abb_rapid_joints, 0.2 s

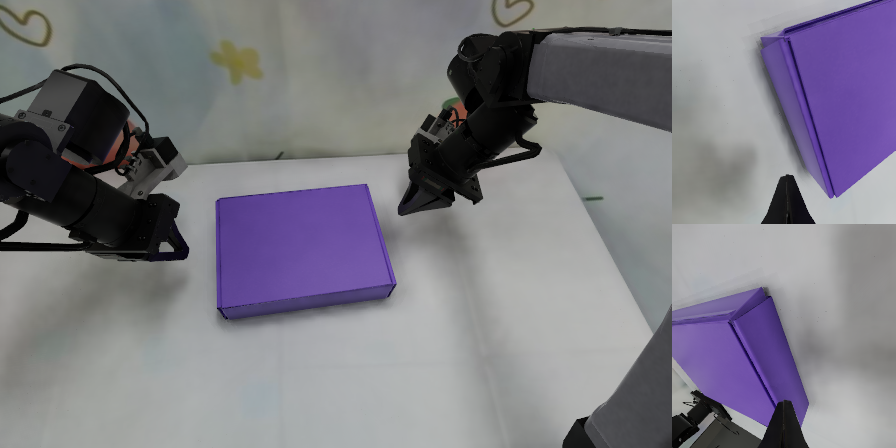R joints 8 112 82 -61 -29 18, 342 -176 77, -8 49 -87, -21 -86 -46, 0. L joints -22 94 61 -41 23 -11, 289 125 76, 7 -44 -90, -26 -88 41, 0. Camera 33 -24 541, 52 -9 -85, -8 -99 6
T_ROB_R: MoveAbsJ [7.7,112.0,82.3,-61.0,-28.9,18.3], vmax, fine, tool0;
T_ROB_R: g_MoveTo 0.0;
T_ROB_L: MoveAbsJ [-22.5,94.4,61.0,-40.9,22.9,-11.4], vmax, fine, tool0;
T_ROB_L: g_MoveTo 0.0;

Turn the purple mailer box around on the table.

T_ROB_R: MoveAbsJ [7.6,112.0,82.0,-60.7,-28.7,18.1], vmax, fine, tool0;
T_ROB_L: MoveAbsJ [-22.5,94.4,61.0,-40.9,22.9,-11.5], vmax, fine, tool0;
